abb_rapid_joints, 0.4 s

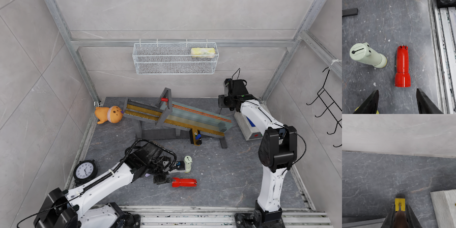R joints 9 118 103 -30 4 5, 563 -226 184, 70 3 -71, 4 -100 0, 17. L joints -42 68 43 -33 23 43, 172 63 135, 9 -62 -78, -99 0 -11, 56. Camera -114 72 896, 63 0 -77, -1 -100 0
T_ROB_R: MoveAbsJ [9.1,118.3,103.2,-29.6,4.0,4.5], vmax, fine, tool0;
T_ROB_R: g_MoveTo 16.7;
T_ROB_L: MoveAbsJ [-41.7,67.9,43.0,-33.5,22.8,43.5], vmax, fine, tool0;
T_ROB_L: g_MoveTo 55.7;

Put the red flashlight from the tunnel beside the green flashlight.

T_ROB_R: MoveAbsJ [9.0,121.0,108.7,-34.8,3.8,4.4], vmax, fine, tool0;
T_ROB_R: g_MoveTo 0.0;
T_ROB_L: g_MoveTo 56.1;
